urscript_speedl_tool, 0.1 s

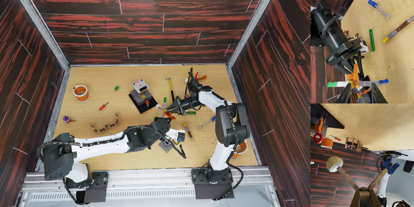R 74 802 419, -89 43 -15, 27 21 -94, 14. L 75 750 332, 53 55 65, -10 80 -59, 31. Camera 936, 1 86 50, 100 -1 0

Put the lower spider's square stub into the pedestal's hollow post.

speedl(in_tool([0.000, 0.000, 0.000, 0.00, 0.00, 0.00]), a=5) # right
rq_move(255) # right
speedl(in_tool([0.000, 0.002, 0.024, 0.01, -0.02, -0.03]), a=5) # left
rq_move(170) # left
